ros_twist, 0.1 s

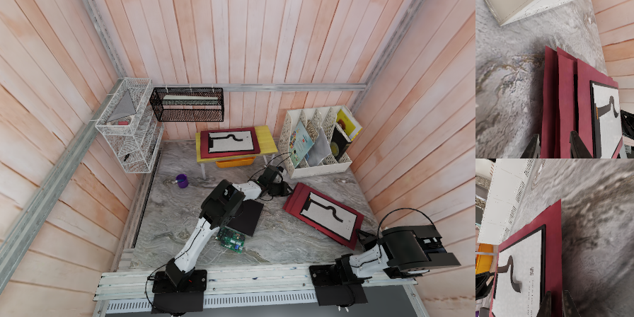R 151 -451 44, 89 8 -46, -36 -49 -79, 10. L 358 -189 41, 7 -86 -51, -36 -50 79, 26. Camera -104 103 896, 62 -4 -78, -4 -100 2

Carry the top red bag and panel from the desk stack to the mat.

right_twist: {linear: {x: -0.005, y: 0.002, z: 0.044}, angular: {x: 0.02, y: 0.23, z: -0.08}}
right_gripper: {position: 0.008}
left_twist: {linear: {x: 0.000, y: 0.000, z: 0.000}, angular: {x: 0.00, y: 0.00, z: 0.00}}
left_gripper: {position: 0.027}
